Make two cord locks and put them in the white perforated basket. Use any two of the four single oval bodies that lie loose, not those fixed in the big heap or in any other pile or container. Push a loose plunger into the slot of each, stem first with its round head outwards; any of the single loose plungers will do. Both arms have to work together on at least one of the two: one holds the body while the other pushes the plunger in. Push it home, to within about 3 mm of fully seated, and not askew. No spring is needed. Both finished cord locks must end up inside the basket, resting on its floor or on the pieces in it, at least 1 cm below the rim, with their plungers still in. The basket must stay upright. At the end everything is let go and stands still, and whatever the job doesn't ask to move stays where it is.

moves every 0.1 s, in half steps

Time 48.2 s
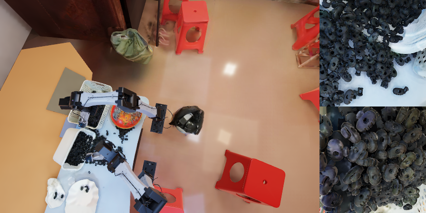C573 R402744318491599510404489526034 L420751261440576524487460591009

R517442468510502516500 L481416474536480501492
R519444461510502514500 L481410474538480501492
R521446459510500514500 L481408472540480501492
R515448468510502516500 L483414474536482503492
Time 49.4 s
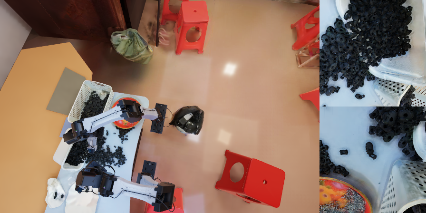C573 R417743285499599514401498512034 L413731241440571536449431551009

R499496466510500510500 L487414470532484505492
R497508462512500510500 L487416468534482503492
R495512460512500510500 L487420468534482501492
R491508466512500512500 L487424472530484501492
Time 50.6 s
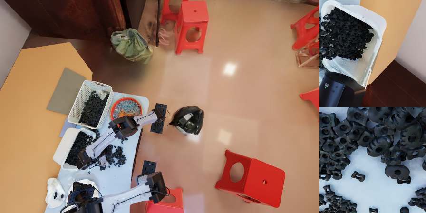C573 R427767265512595529401510510034 L405708218432559545431428491009

R458526505501504520500 L495428472528484501492
R456508505501502522500 L497430476526486501492
R456492503499500522500 L502432482526486499492
R458484507501500520500 L499428474526484499492
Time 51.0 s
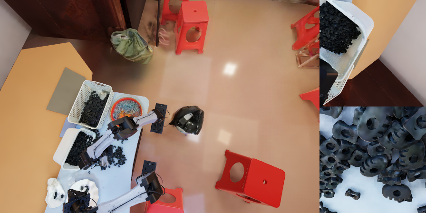C573 R426772264511595529401509510034 L404703212431555546430433476009

R462482509500500518500 L502440484518488502492
R462480509500500518500 L506446494516492502492
R466482507500500516500 L508448496514492502492
R474480505498500514500 L506446494512492504492
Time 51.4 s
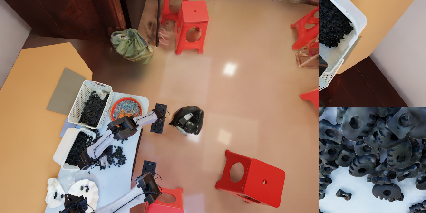C573 R425772265508595530401505510034 L404698208429553547430438464009

R480482501498500510500 L506448494510492506492
R486482500496502508500 L506452498508494506492
R490482500496502506500 L506452498508494506492
R496484498 L504452498506494506492
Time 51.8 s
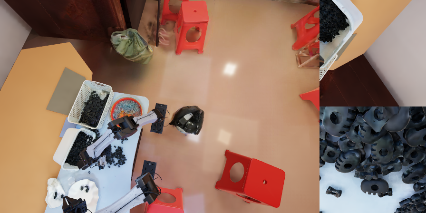C573 R422771265504595530400501510034 L404695206428551547431442457009

R500490498 L506452498506494506492
R502496498 L506458500504496506492
L504464504500498506492
L504468506498500506492
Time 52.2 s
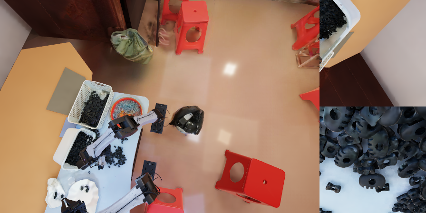C573 R422770265503596529400500510034 L404693205427550547431444453009

L504470506498500508492
L504470506496500508492
L504470506496500510492
L504470506496500508492
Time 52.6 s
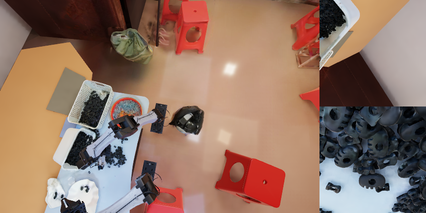C573 R422770265503596529401500510034 L404692205427550547432444453009

L504476506496500508492
L504482506496502506492
L502490506
L500496502
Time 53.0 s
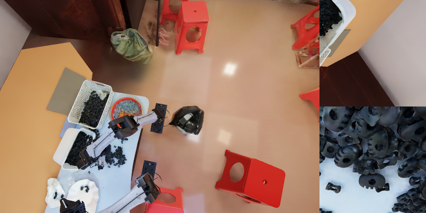C573 R422770265503596529401500510034 L405689206426548546433442454009

hold
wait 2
R500510494500504498500
R500518488500508498500
R500524484502510498500
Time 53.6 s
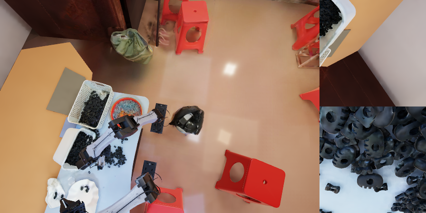C573 R421769265502596529401499512034 L405689206426548546433441454009

R502532484502512498500
R506538488504510494500
R510544492504506492500
R508544492504502494500
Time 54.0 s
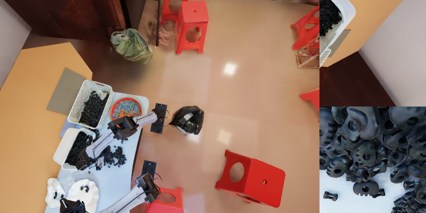C573 R421770264503596528402498517034 L405689206426548546433441455009

R508540492502500494500
R506544492502500494500
R508550496504498492500
R510550498504498492500
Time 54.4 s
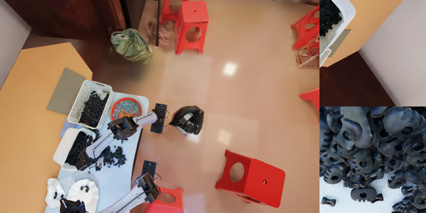C573 R420771263502596528402497518034 L405689206426548546433441455009

R512546498504498492500
R512540498504498492500
R512538498504498492500
R512536498504498492500
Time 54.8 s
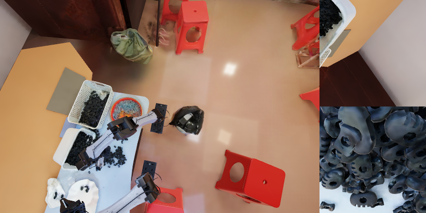C573 R420773263502596528402497518034 L405689206426548546433441454009

R512536500506498492500
R512532500504498492500
R508520500
R504506500
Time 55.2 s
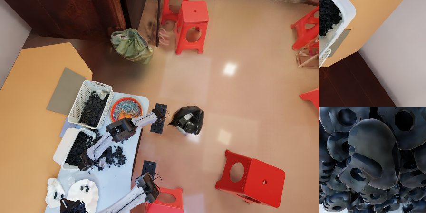C573 R422777263506595529402501517034 L405689206426548546433441454009

hold
hold
R500498500500500500466
R500498500500500500466
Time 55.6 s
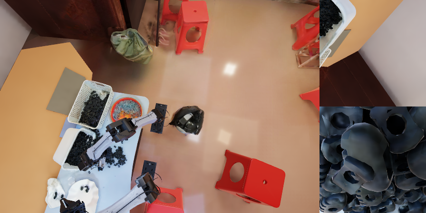C573 R422777263506595529402500517022 L405689206426548546433441454009

R500498500500500500479
R500498502500500500479
R500498502500500500479
R500488500
R500478502
R500452502
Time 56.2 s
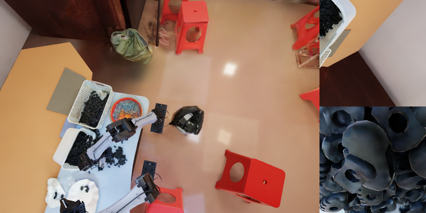C573 R422777263506595530402501517022 L405689206426548546433441454009

R500428504
R496410504488494510490
R498400510476486519490
R498392516465480527490
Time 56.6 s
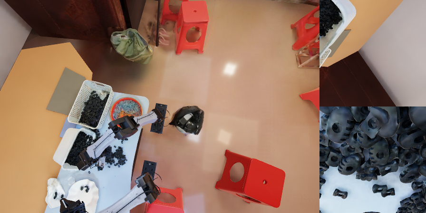C573 R424768264503597526401500514022 L405689206426548546433441454009

R490392512459476533490
R478402511455476535490
R474412511455476535490
R476418509455474535490
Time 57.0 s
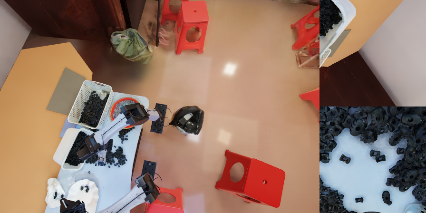C573 R425754268489599506401488505022 L405689206426548546433441454009

R478414509455472535490
R478410507453472537490
R478408509453470537490
R480406509453470539490
